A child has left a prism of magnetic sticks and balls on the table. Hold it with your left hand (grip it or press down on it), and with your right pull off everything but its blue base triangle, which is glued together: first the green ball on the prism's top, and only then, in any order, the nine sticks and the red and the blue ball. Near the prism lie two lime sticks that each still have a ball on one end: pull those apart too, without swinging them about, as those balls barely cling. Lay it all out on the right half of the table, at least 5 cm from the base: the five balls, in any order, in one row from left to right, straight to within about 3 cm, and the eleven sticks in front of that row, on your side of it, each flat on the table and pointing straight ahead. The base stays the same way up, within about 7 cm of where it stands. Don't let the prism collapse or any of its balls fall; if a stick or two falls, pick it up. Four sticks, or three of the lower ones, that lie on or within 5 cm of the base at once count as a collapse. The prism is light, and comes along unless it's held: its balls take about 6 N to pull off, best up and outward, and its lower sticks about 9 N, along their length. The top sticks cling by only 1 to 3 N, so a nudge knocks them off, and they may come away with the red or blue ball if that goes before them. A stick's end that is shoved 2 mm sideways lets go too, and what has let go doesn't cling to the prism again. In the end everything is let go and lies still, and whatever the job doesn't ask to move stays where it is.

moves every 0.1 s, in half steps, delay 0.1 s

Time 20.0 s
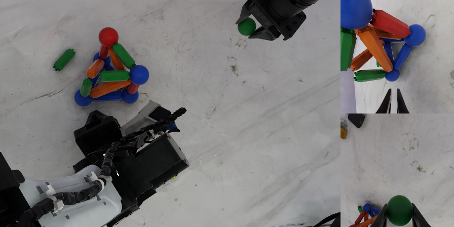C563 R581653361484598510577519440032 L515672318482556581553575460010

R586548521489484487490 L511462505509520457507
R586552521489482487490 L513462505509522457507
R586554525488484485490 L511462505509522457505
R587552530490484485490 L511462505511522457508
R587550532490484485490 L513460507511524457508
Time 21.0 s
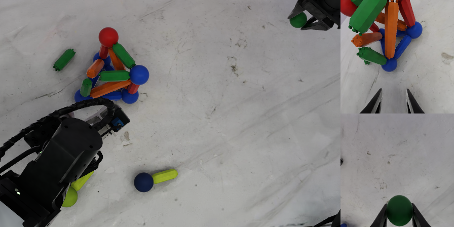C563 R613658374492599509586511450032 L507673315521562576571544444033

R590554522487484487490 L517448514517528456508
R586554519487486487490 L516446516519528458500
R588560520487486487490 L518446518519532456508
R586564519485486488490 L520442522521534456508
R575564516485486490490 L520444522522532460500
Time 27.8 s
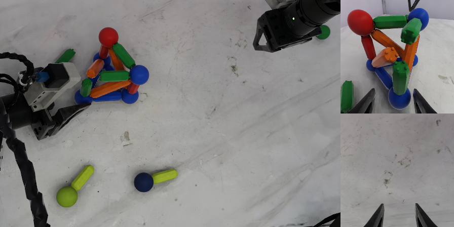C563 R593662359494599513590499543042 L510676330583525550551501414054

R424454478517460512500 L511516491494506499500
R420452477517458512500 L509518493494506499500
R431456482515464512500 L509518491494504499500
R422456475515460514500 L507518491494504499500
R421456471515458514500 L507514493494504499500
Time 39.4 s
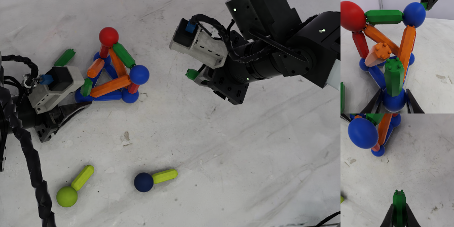C563 R559657334471593522537490592016 L512678329584525547549500413033

R576498524505538509490
R578498525505538509490
R576498524505536509490
R578498525503538506490
R578500525503538506490
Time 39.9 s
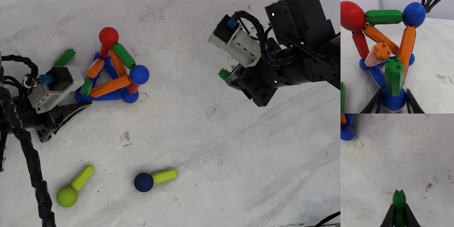C563 R575660337476593527558492581016 L512678329584525547549500413033

R574500520503536506490
R578502519503536506490
R580502521505536507490
R576502520505534507490
R576504520505536507490
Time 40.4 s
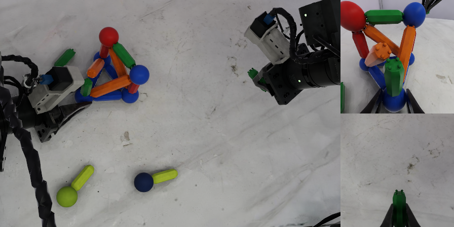C563 R591664341482594530576494565016 L512678329584525547549500413033

R578504521503536506490
R572502518503534506490
R574502518503534506490
R577506516503534506490
R571508516503532506490
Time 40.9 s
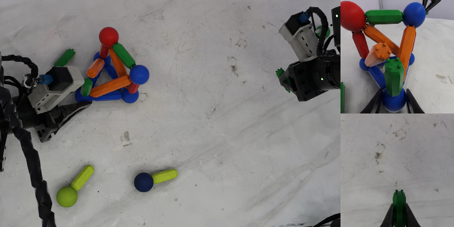C563 R607666344488594532589496545016 L512678329584525547549500413033

R571512516503532506490
R571518516501534506490
R555518512501526506490
R551526510499526506490
R543530509499524506490
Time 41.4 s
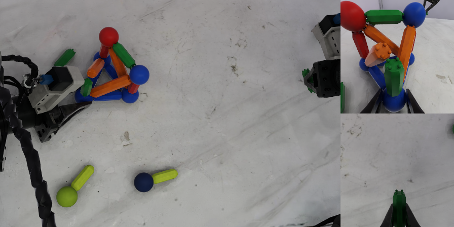C563 R622669347494594534597497524016 L512678329584525547549500413033

R535526508500520504490
R525532507502516504490
R513532505504512502490
R510534503504512502490
R510522503504508502490
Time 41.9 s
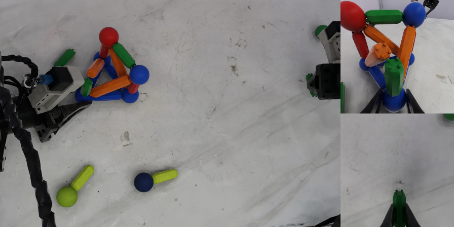C563 R627675348496594533599499514016 L512678329584525547549500413033

R510516505504506500490
R509514507504504500490
R506520503
R506520499
R506520499
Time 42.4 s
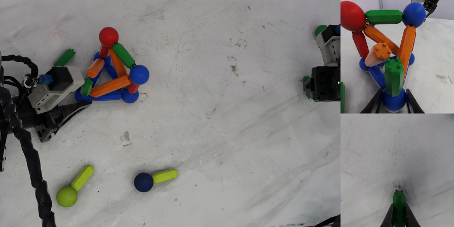C563 R627679348496594533599499513016 L512678329584525547549500413033

R506518501
R506516501
R506510501
R506506501
R506506497
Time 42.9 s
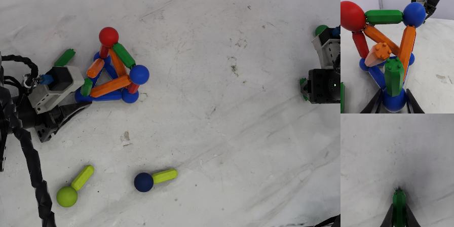C563 R627681349496594534599499513016 L512678329584525547549500413033

R506506497
R507506495
R505506494
R503506492
R503506490
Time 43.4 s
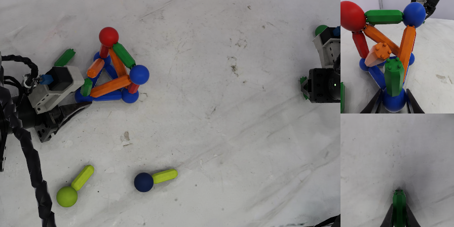C563 R628681350496593536599499512016 L512678329584525547549500413033

R503506490
R501506490
R501502494
R500500498
R500500498496502500515
R500498498496502500515
R500498498496500500513
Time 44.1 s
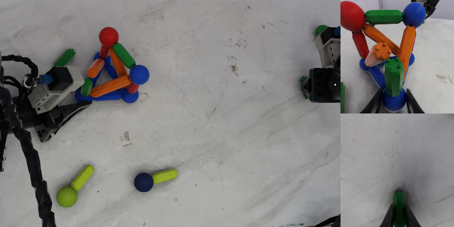C563 R628681350496593536599500511023 L512678329584525547549500413033

hold
hold
hold
R500488500
R502478502
R501458506
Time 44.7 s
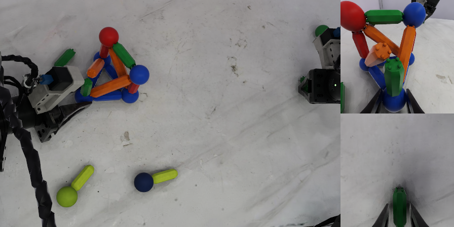C563 R628681349496594533599500511029 L512678329584525547549500413033

R501438508
R481428506506498499500
R462424502506496499500
R436438493504492498500
R416450491502488498500
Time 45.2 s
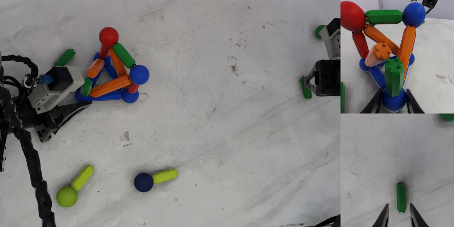C563 R625673349497595532599499512029 L512678329584525547549500413033

R415460489502488498500
R416460491502490498500
R418456493504490500500
R416454495506490501500
R414454495506490501505
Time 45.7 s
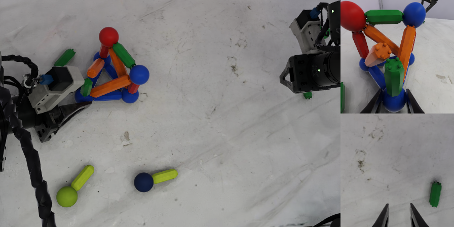C563 R608668346494595529597499523029 L512678329584525547549500413033

R414458495504490500505
R414460495504490500500
R414466493502490500500
R415472491498488498500
R415474491498488498500
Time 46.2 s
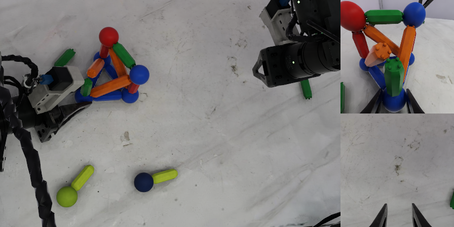C563 R590661345491595529594499533034 L512678329584525547549500413033

R415472491498488498500
R415472489500488498500
R417472487500488498500
R417472489500488498500
R415472489498488498500
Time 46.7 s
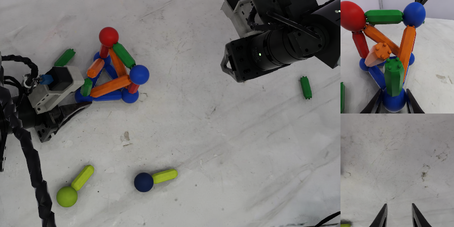C563 R572657343489596527590498543034 L512678329584525547549500413033

R415472489498488500500
R415472487498488500506
R417472483498488498506
R415472483498486498500
R415474483498486498500
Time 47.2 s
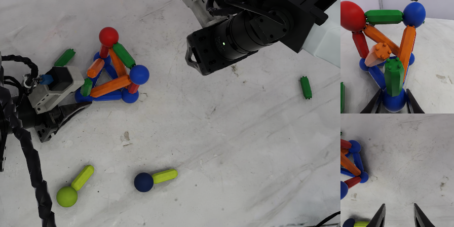C563 R554652342487596524586499551039 L512678329584525547549500413033

R417474483498486498500
R420476481498486496500
R447482484498490496500
R454488483498490496500
R461490486496492496500
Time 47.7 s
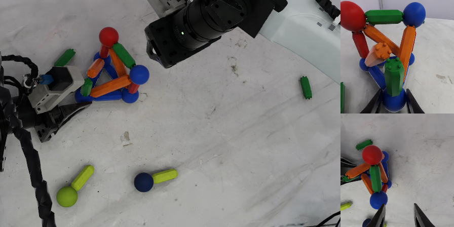C563 R537648340485596522581499559039 L512678329584525547549500413033

R453488489498492498500
R455490487498492498500
R464494484498492498500
R475494485498494498500
R483500488
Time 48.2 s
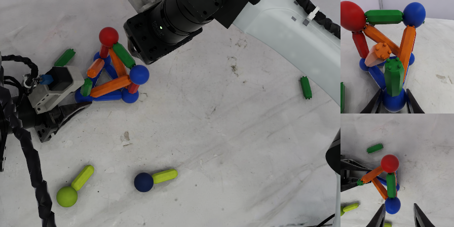C563 R529647339485597520578499563039 L512678329584525547549500413033

R485506490
R483510494
R478512496
R476510497
R476506497
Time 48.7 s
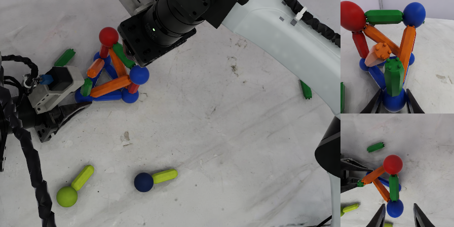C563 R528649339487597519578498563039 L512678329584525547549500413033

R480500498504496504500
R482496496504496504500
R484494496504496504500
R484494496504496504500
R484494496504496504500
R484494496504496504500
R486496496
R492496499
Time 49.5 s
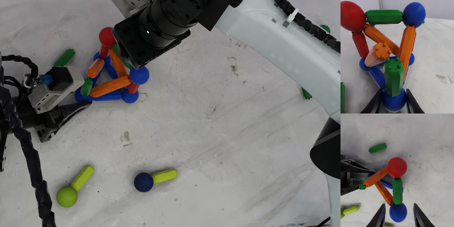C563 R526650339486597519577498564039 L512678329584525547549500413033

R496496502
hold
hold
hold
R502510502
R500520504
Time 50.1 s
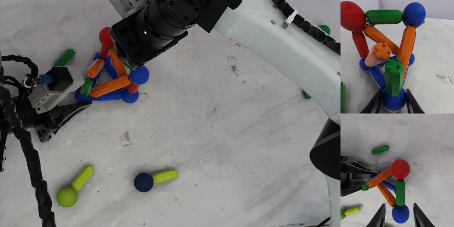C563 R525650339485597519577499564039 L512678329584525547549500413033

R499530506
R499524508502500502500
R499516508
R499510508
R499502510503502506500
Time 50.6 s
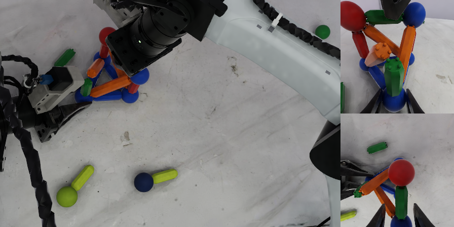C563 R525657339487597518576498565039 L512678329584525547549500413033

R499498510503502506500
R501500510504502504500
R499496510504502504500
R501492508
R503490506
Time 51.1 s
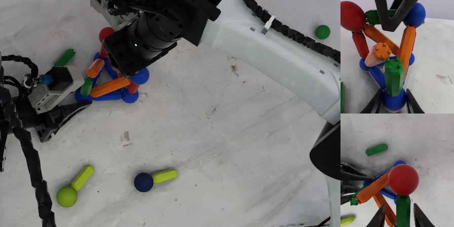C563 R524660339486597519576498565039 L512678329584525547549500413033

R506490505
R508490505
R508490505
R508490505
R506490503
R504488502
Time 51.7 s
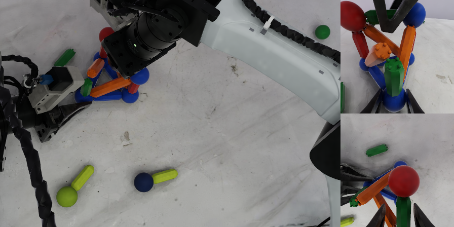C563 R524660339486597519576498565039 L512678329584525547549500413033

R502488502
R502486502
R502490502
R502494502
hold
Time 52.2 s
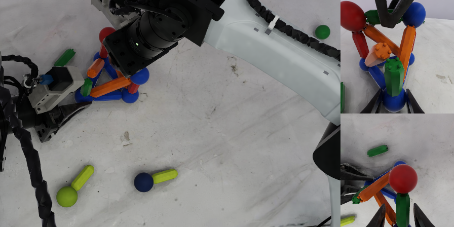C563 R524658339484597520576499565039 L512678329584525547549500413033

R502504502
R500504500
R500504500
R500504500
R500504500
hold
R500504500
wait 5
R500504500500500500461
R500502500500500500461
R500504500500500500484
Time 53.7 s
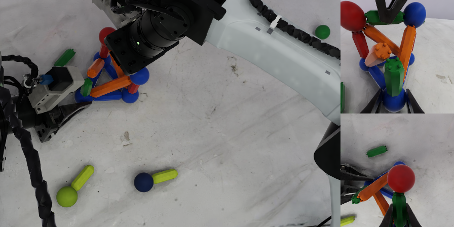C563 R524658340485597521576498565016 L512678329584525547549500413033

R498502498498500500486
R500502498498500500486
R498502498500500500486
R498498498
R500494498
R500488500
R500480500
R504458500
R508440505
